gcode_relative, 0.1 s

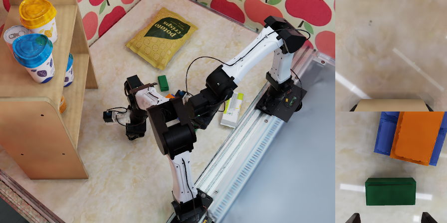R 162 5 63, 25 3 -97, 13 -99 0, 63. L 347 166 17, 23 20 -95, 62 -78 -1, 63. Camera -135 607 1170, 31 -43 -85, -80 -59 1

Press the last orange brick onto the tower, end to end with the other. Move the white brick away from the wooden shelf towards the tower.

T1 G91 G1 X0.0 Y0.0 Z0.0 A0.0 B0.0 C0.0 S63.6
T2 G91 G1 X0.4 Y1.1 Z0.7 A0.0 B-0.1 C0.2 S51.3
